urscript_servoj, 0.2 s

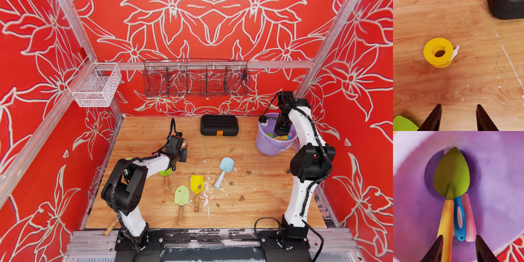R joints -5 123 125 -78 13 -69, 461 -377 189, 22 -24 -94, 86 -41 31, 41. L joints -24 101 55 -6 -8 -10, 405 152 74, 63 -13 -76, -18 -98 2, 42. Camera -129 63 894, 64 0 -77, -1 -100 0
servoj([-0.0814, 2.1522, 2.1856, -1.3612, 0.2320, -1.2110]) # right
rq_move(141) # right
servoj([-0.4175, 1.7565, 0.9596, -0.0962, -0.1319, -0.1818]) # left
rq_move(138) # left

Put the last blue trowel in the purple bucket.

servoj([-0.0024, 1.9921, 2.0921, -1.3269, 0.2375, -0.9310]) # right
rq_move(139) # right
